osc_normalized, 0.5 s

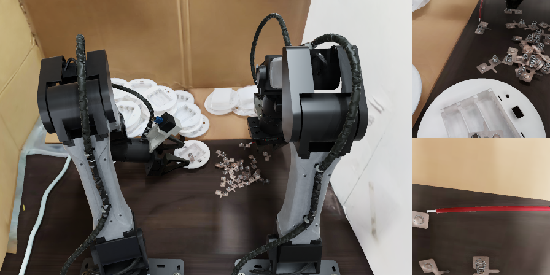R 311 -137 28, 6 2 -100, 16 -99 -1, 33. L 295 69 27, 25 -87 -42, -96 -27 -1, 55. Camera -255 -8 719, 66 2 -75, 1 -100 -1

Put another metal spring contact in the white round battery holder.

[0.001, -0.002, -0.082, -0.001, 0.002, 0.005, 0.28, 0.000, 0.000, 0.000, 0.000, 0.000, 0.000, -0.17]
